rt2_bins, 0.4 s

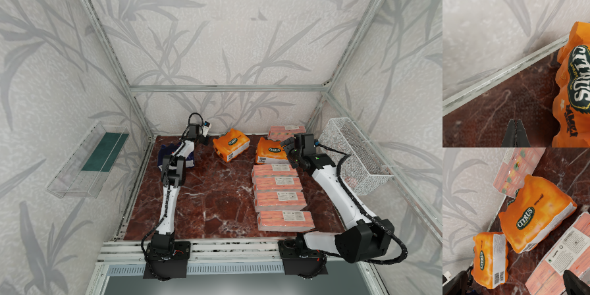R 382 -274 267, 75 -7 -65, -60 -48 -64, 92. L 663 133 75, 67 -52 -53, -58 -81 6, 0. Camera -116 57 901, 64 0 -77, -1 -100 -1

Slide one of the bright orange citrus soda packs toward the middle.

0 128 128 128 128 128 128 0 128 128 128 127 127 126 255
